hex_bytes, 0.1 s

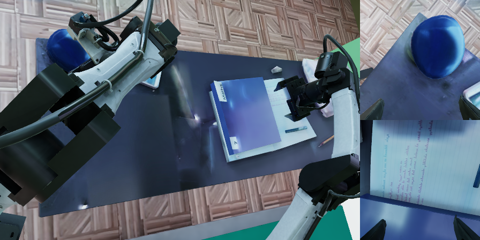R 741 644 342, 22 97 13, 45 2 -89, 80. L 137 644 304, -27 93 26, 67 -1 74, 91. Camera 726, 47 83 29, 87 -50 0

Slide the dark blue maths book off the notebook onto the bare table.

82380E8177E780882F20A800800800800800800014
